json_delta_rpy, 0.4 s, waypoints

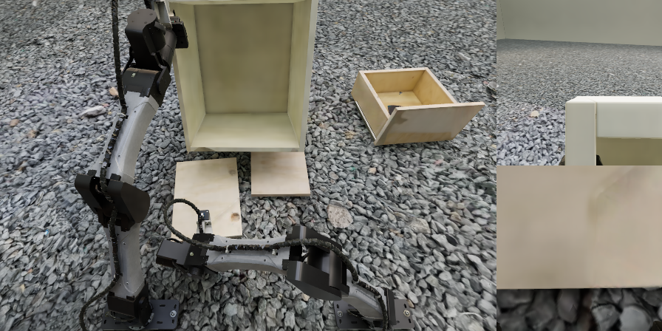R 174 139 28, 49 5 -87, 8 -100 -2, 92. L 617 210 483, 100 -1 9, -1 -100 1, 13. Camera -84 7 828, 57 1 -82, 0 -100 -2

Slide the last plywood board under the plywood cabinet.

{"right": {"position": {"x": 2.0, "y": -3.7, "z": -15.7}, "rotation": {"roll": -1.4, "pitch": 2.1, "yaw": 0.9}, "grip": 1.00}, "left": {"position": {"x": 0.5, "y": 1.3, "z": -1.9}, "rotation": {"roll": 0.2, "pitch": 0.5, "yaw": -0.1}, "grip": 0.00}}
